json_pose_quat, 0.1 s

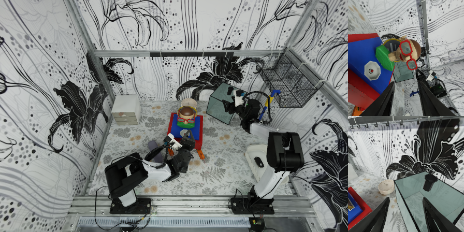R 537 -252 233, 91 38 -14, 39 -92 2, 69. L 303 14 208, 98 -20 -1, -6 -32 94, 44. Camera -137 80 901, 63 1 -77, 0 -100 -1
{"right": {"position": [0.537, -0.252, 0.233], "rotation": [0.121, -0.739, -0.156, -0.644], "gripper": 0.069}, "left": {"position": [0.303, 0.014, 0.208], "rotation": [0.464, 0.618, 0.351, 0.529], "gripper": 0.044}}

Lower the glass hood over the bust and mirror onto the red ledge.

{"right": {"position": [0.570, -0.291, 0.240], "rotation": [0.057, -0.724, -0.061, -0.685], "gripper": 0.070}, "left": {"position": [0.304, 0.019, 0.211], "rotation": [0.422, 0.683, 0.254, 0.539], "gripper": 0.045}}
